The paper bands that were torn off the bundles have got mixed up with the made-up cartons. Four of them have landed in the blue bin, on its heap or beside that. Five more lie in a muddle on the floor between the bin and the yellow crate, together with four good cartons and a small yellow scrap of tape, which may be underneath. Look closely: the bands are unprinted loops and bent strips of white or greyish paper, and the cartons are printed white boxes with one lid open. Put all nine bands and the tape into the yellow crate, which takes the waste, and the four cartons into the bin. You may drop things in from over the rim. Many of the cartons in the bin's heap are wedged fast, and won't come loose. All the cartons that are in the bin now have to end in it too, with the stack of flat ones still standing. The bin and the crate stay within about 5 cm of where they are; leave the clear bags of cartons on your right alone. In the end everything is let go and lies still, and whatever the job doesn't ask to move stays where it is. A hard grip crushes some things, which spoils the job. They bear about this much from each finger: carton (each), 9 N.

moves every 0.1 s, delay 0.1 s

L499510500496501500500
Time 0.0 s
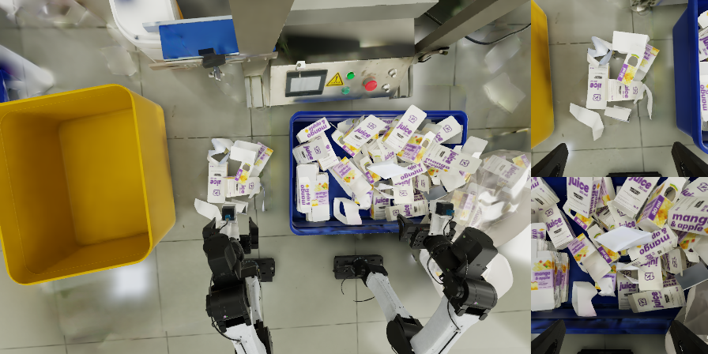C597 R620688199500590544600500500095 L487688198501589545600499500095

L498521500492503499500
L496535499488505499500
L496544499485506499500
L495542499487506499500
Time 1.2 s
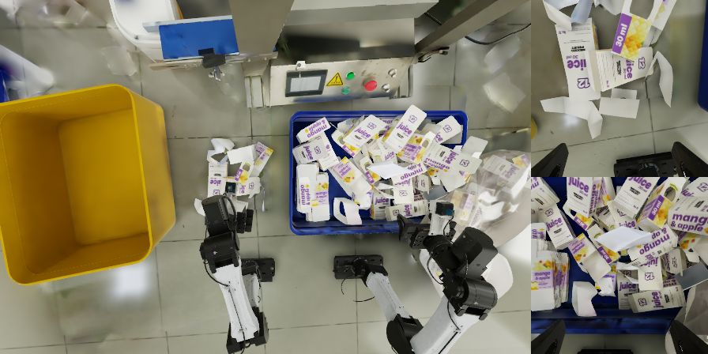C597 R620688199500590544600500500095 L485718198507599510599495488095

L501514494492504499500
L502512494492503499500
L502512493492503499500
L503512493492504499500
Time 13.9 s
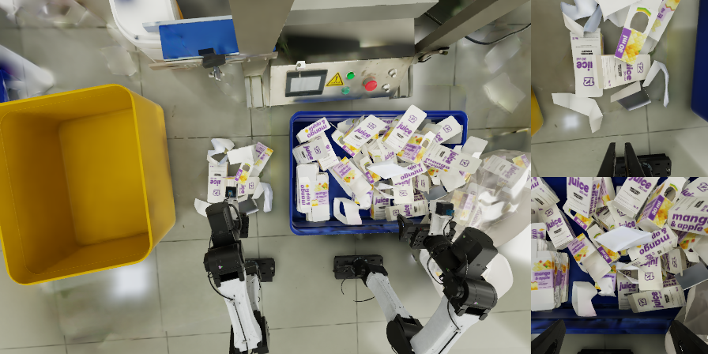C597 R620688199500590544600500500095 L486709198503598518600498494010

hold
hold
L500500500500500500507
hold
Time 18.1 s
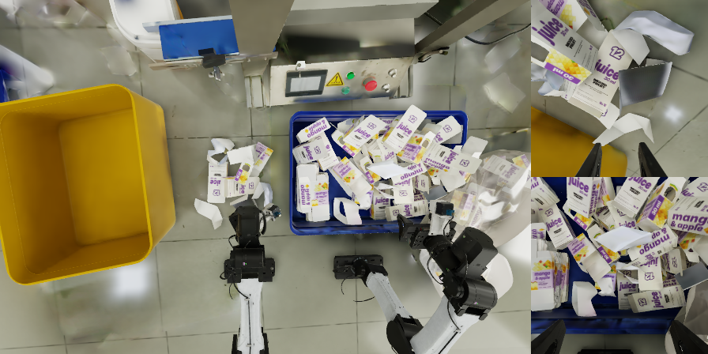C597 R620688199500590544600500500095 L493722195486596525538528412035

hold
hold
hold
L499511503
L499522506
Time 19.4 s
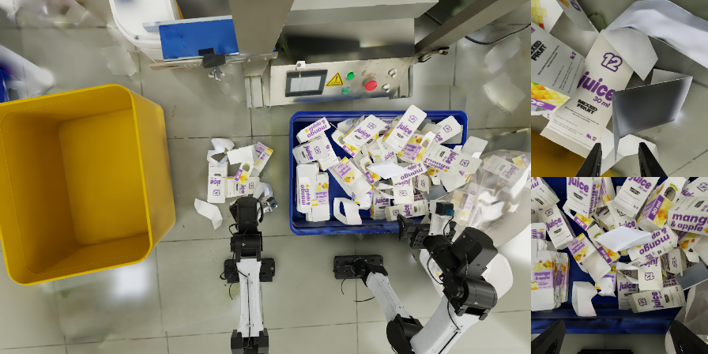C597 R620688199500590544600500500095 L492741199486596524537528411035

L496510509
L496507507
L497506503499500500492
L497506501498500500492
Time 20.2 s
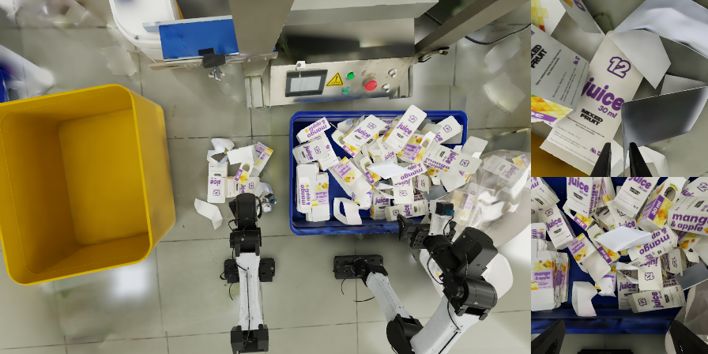C597 R620688199500590544600500500095 L491743201485596526537529412014

L499503500499500500492
hold
hold
hold
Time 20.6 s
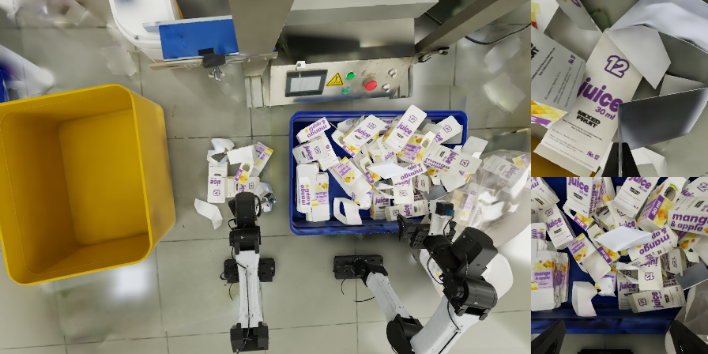C597 R620688199500590544600500500095 L491744201485596525537529411004

L499489498
L499477496
L498462494500500500496
L498448495
L498441495502498499500
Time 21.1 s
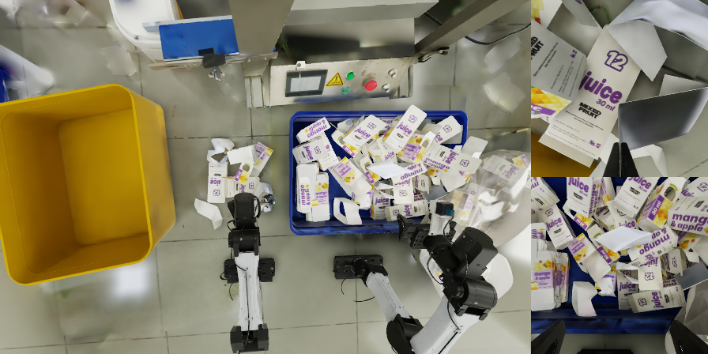C597 R620688199500590544600500500095 L490737201485596524537528412002

L499442491501495497500
L501440489501490494500
L503437487501485492500
L505433488502481490499
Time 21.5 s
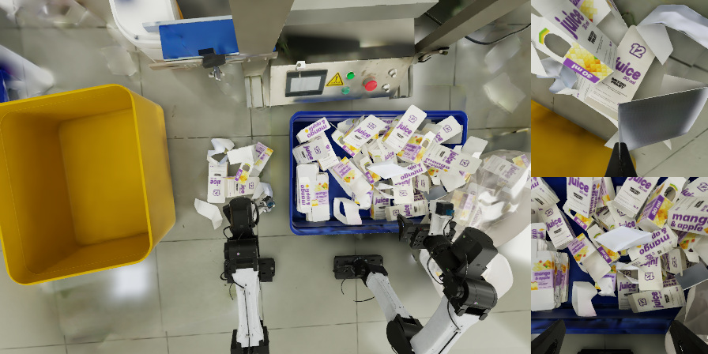C597 R620688199500590544600500500095 L488718202485595528543532416001

L506435488502479489499
L506449487499481489500
L506462486497483489500
L506480486496488491500
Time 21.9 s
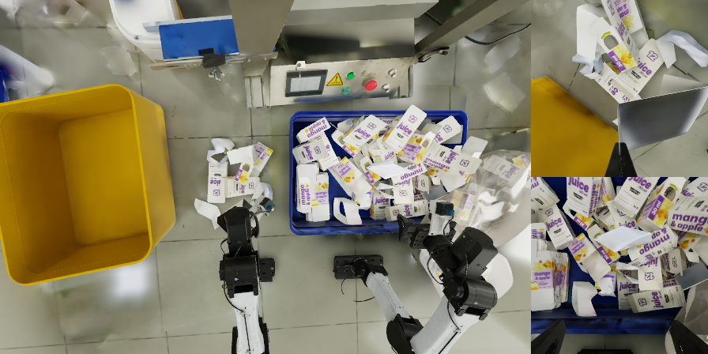C597 R620688199500590544600500500095 L488698203487594531559533427001

L506491487496492493500
L506497489497496495500
L505497494499497496500
L504495497500498497500
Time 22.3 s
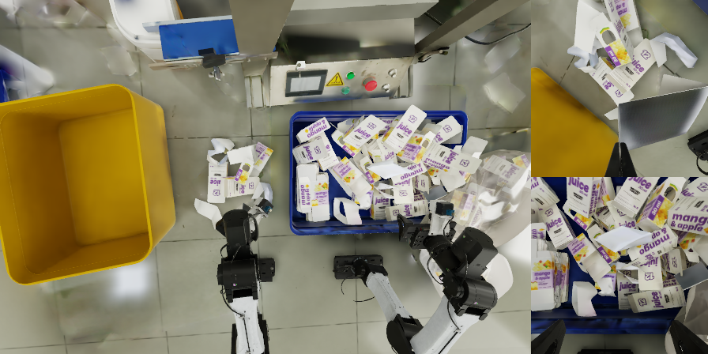C597 R620688199500590544600500500095 L489697200488596527564528429001

L504495498501498498500
L503495499
L502497499
L502498500
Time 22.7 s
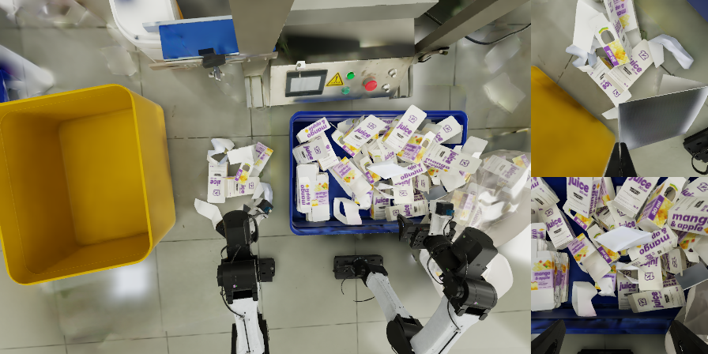C597 R620688199500590544600500500095 L489696199489596527566527430001

L501498500
hold
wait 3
L494490501504498500500
L487481502507495501500
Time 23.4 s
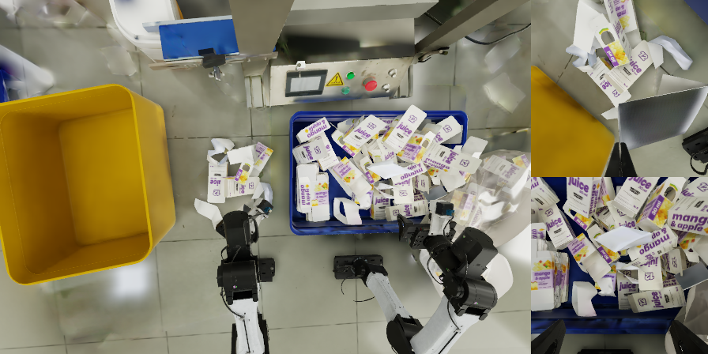C597 R620688199500590544600500500095 L489696200489596527566527430001

L477466503512490502500
L470457502515487502500
L466452502516485502500
L466453502516484502500
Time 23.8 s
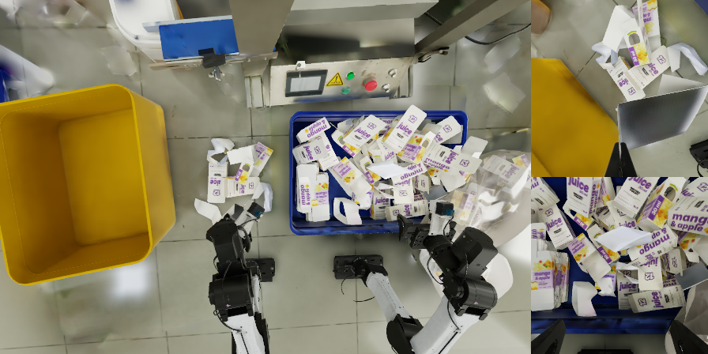C597 R620688199500590544600500500095 L481682201483590541574539445001

L464458504515484502500
L461464506514483501500
L454469508513482500500
L449471510513481499500
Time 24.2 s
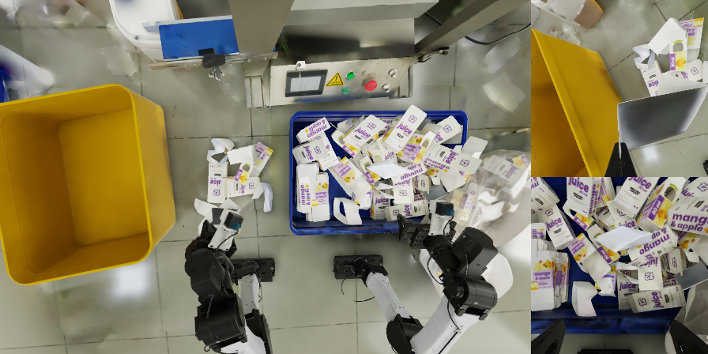C597 R620688199500590544600500500095 L468667202472580553581549468001

L450479510511483499500
L452486510510485498500
L457491510509487498500
L455493512510487499500
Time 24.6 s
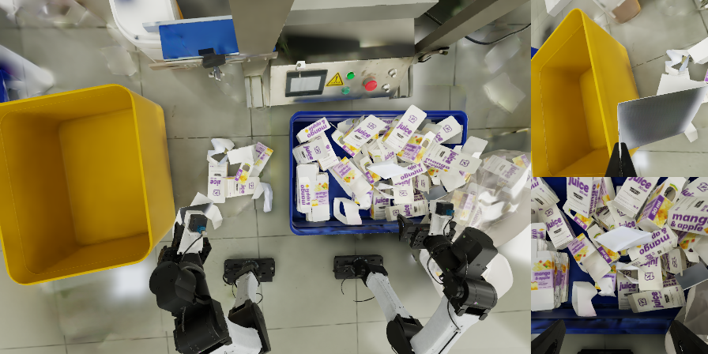C597 R620688199500590544600500500095 L453661203463575555586550488001

L453494514511487500500
L450496514512487501500
L448498515513487502500
L447501516513488502500
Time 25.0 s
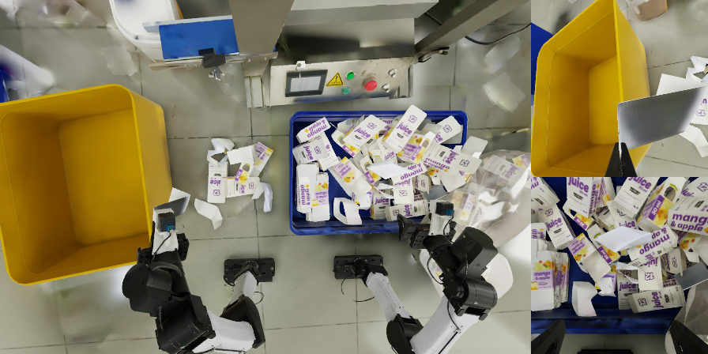C597 R620688199500590544600500500095 L440660204456571555587550505001

L445504516512488501500
L459501515510491502500
L458503515509491502500
L456505514510491501500
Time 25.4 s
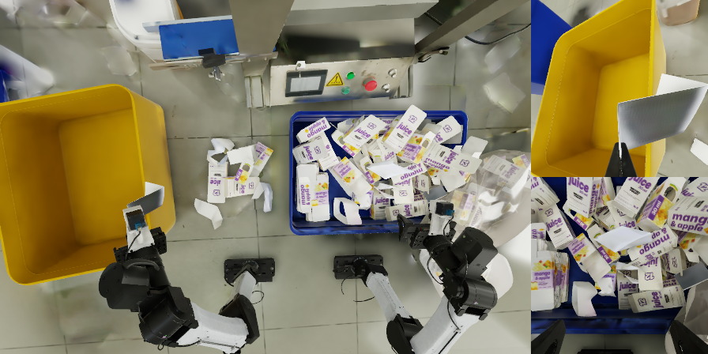C597 R620688199500590544600500500095 L428661206451567556586548518001

L447506512511488501500
L457507511508491501500
L458507512508491501500
L460505512508491502500
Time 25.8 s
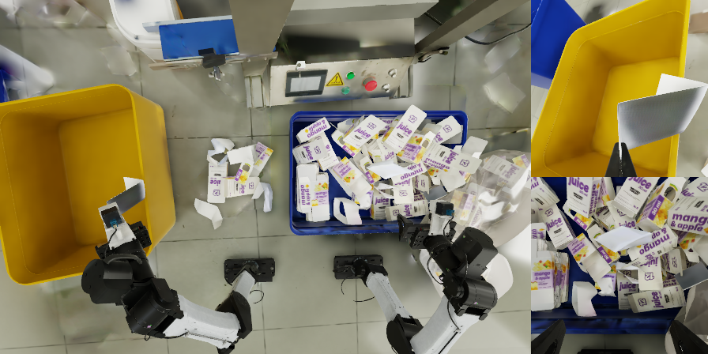C597 R620688199500590544600500500095 L417663208446563555584546530001

L458504510509490502500
L459504508508490502500
L467502507506492502500
L471499505506493503500
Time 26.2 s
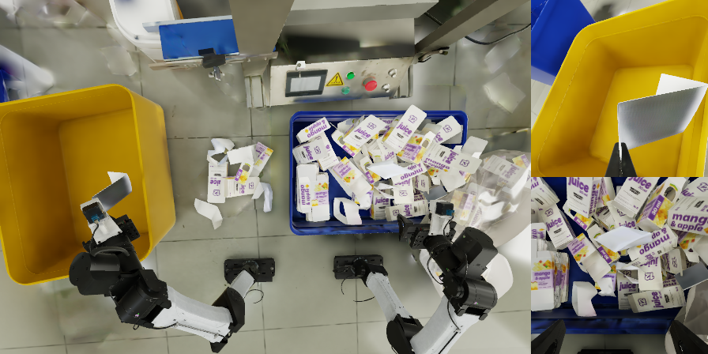C597 R620688199500590544600500500095 L408666210443562554582542539001

L474496504506494504500
L475495503505494504500
L475497503504494504500
L476500504504494503500
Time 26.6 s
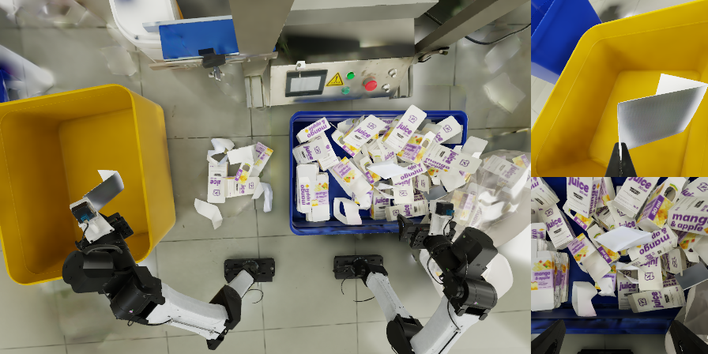C597 R620688199500590544600500500095 L405665211441559555580541543001

L477501503503494503500
L477500502503494503500
L479499502503495504500
L481498501503496504540
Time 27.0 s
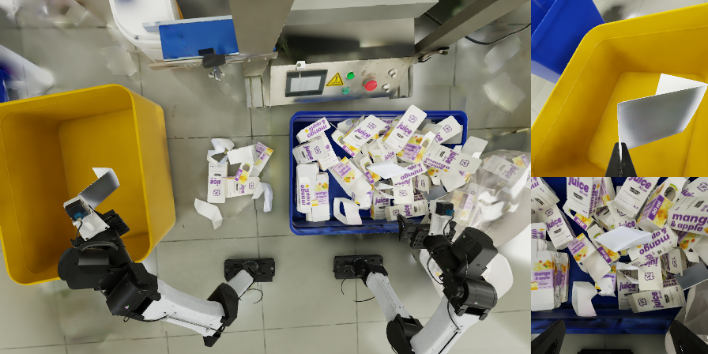C597 R620688199500590544600500500095 L402667212440559554580540546001

L484498501502496504540
L486499501502497503534
L487500501501497503511
L487500501501497503505
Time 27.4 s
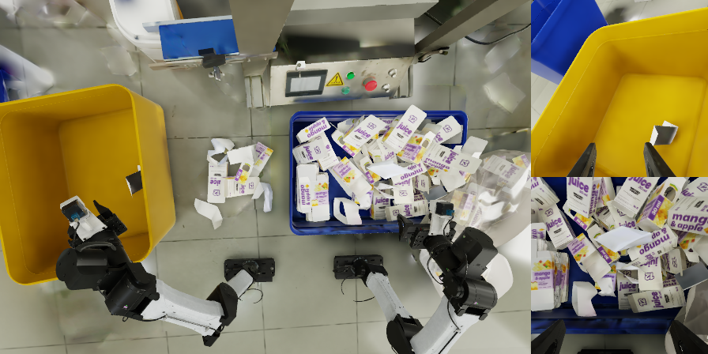C597 R620688199500590544600500500095 L401666212439557554579540547049

L488502501500497502500
L491503500
L495503500
L499498499
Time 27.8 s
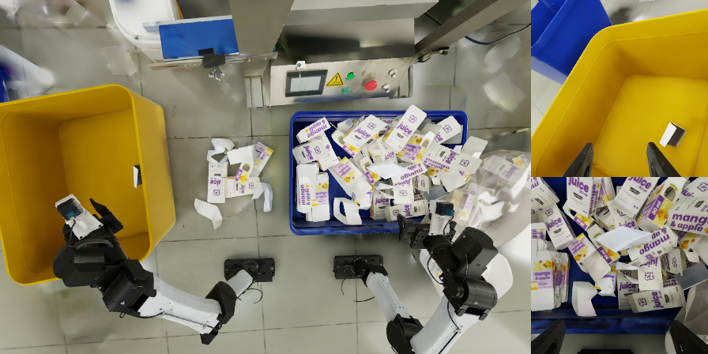C597 R620688199500590544600500500095 L398667212437557553577541549050

L501496499
L501496499
L502496499
L502496499
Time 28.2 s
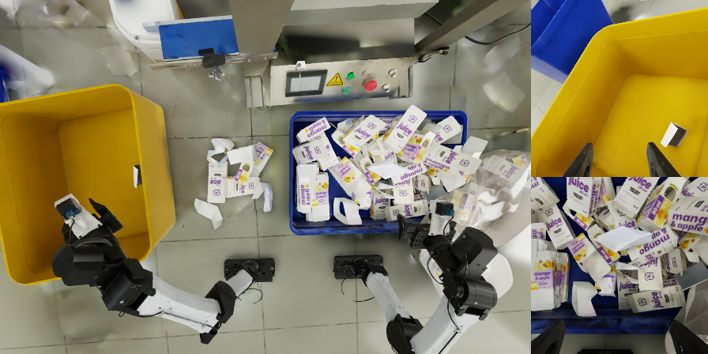C597 R620688199500590544600500500095 L397667212436556553577541549050

L502498500
L502499500
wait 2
L515502499497503499500
L530504498494505497500
L544507496490507496500
